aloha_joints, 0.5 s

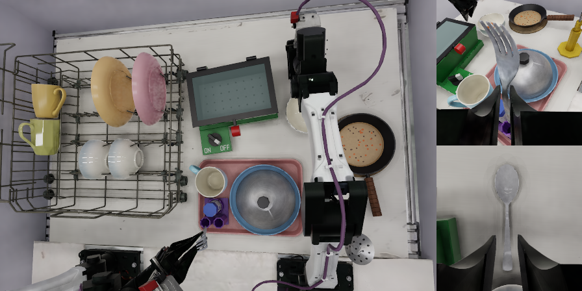R joints 2 133 108 -25 -1 -2, 576 -281 68, 64 5 -77, 7 -100 0, 26. L joints -84 64 31 25 -31 5, 129 -36 227, 61 -78 -12, -79 -59 -15, 9. Camera 288 -206 876, 8 19 -98, 0 -98 -19
[-1.466, 1.109, 0.539, 0.436, -0.548, 0.085, 0.10, 0.039, 2.324, 1.887, -0.441, -0.022, -0.032, 0.29]

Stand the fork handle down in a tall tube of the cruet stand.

[-1.456, 1.199, 0.439, 0.786, -0.540, 0.078, 0.00, 0.039, 2.324, 1.887, -0.441, -0.022, -0.032, 0.30]
